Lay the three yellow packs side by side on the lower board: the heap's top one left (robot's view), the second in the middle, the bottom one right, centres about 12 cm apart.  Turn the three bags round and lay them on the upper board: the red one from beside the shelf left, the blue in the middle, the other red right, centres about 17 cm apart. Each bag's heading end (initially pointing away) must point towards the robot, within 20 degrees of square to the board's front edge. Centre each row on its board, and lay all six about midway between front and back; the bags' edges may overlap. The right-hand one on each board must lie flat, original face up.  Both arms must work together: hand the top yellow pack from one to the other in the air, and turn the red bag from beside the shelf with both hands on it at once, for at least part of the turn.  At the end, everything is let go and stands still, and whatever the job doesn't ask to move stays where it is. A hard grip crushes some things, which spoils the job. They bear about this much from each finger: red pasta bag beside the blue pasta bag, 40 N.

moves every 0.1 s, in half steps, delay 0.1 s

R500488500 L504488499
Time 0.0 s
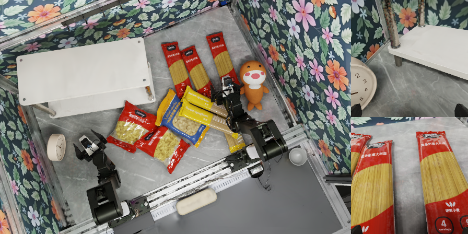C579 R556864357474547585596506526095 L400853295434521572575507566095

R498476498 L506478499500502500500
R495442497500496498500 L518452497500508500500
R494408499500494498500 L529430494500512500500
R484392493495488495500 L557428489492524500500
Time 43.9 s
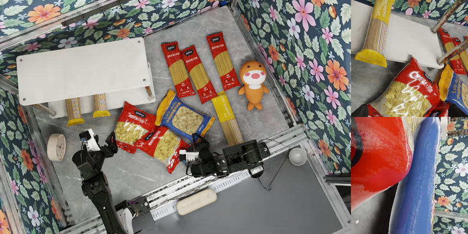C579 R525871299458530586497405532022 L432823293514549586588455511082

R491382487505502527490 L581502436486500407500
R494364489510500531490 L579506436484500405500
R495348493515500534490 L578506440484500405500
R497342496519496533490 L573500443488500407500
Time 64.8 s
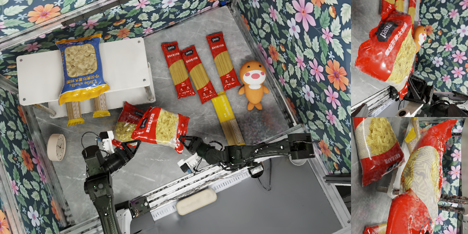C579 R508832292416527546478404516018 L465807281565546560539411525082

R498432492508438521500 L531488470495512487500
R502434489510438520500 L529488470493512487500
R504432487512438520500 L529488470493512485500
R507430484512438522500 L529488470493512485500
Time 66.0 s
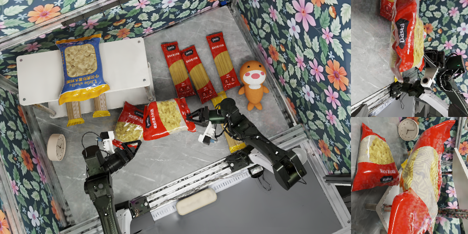C579 R515827311403523496477403511018 L465807281566546559539411524082

R505430464523460522500 L527488472493510487500
R504438467520470519500 L526488475495510487500
R505442473518476517500 L519490480496506491500
R504444477515480515500 L512492488498504492500
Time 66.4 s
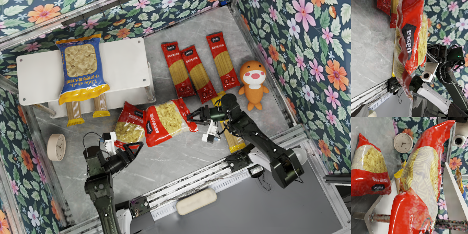C579 R515824309403519486481402505018 L467806279570545556537411525082

R504446479513480516500 L507496493
R504446481513482516500 L505496493
R504446481513482516500 L503498495
R504448481513482514500 L503498495
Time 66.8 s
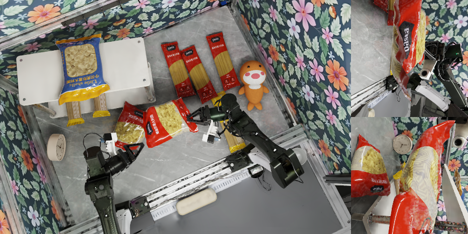C579 R515824309403518486481402504018 L468805278571543555536410524082

R504450481513482514500 L503498495
R504450481513482514500 L503500495
R505450483513482514500 L501500496
R505450483513482514500 L501498496
R503450483513482514500 L503500495
R503450483513484514500 L503498495
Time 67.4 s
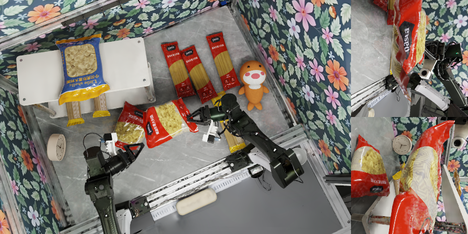C579 R515824309403518485481402504018 L468805278571543555536410524082

R503448483513484514500 L503498495
R505448483513484514500 L501498496
R505448483513484514500 L501500496
R505448483513484514500 L501500496
R505448483513484514500 L503498495
R505448483513484514500 L503498495
R504452481512484512500 L504498497
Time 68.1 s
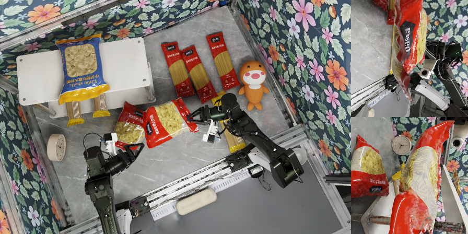C579 R515823309403517484482402503018 L468805278571543555536410524082

R504466481510486510500 L502498498
R503480483505488507500
R504492487501492504500
R502496489500494502500
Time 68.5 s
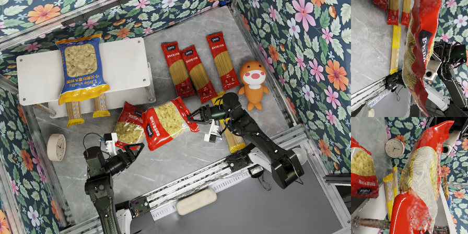C579 R515818308403513481487401498018 L468805278571543555536410524082

R502498491
R502498491500496500504
R502498491
R502498491 L509498504498500502500
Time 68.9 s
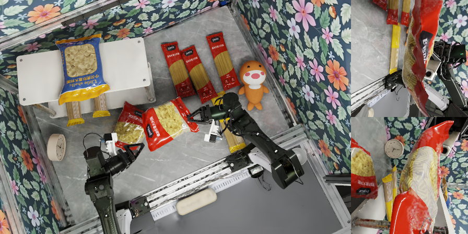C579 R515818308403513481487401497018 L468805278572543555535410524082

R502498491 L517496513499500504500
R502498491 L534500530502498508500
R502500491 L540504551505494513500
R503500493 L540518562505490513500
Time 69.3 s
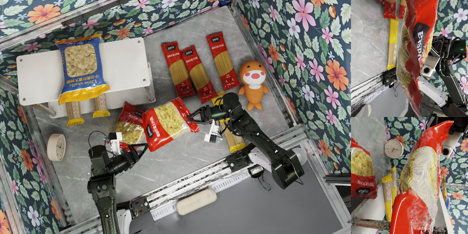C579 R515817308403513481487401496018 L474804278574543551536410524082

R501502496 L529528566502486510500
L517536566502484508500
L504534552501484506500
L502530544503486506500
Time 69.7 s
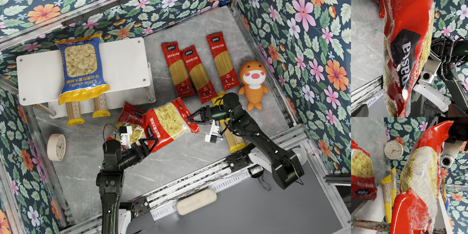C579 R515817307403513480488401496017 L482806284574545551539411523082

L504526540503488506500
L507526537503490506500
L505528536501490506500
L499526529501490506500
